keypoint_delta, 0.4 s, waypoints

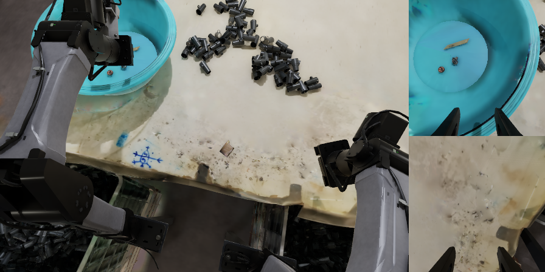R 324 575 120, 17 97 19, 20 16 -97, 50. L -223 484 406, 0 82 58, 100 0 0, 42. Camera 700, 0 94 33, 100 0 0

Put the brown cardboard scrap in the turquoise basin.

R497498492491498508494502500 L499500500506500500497500500
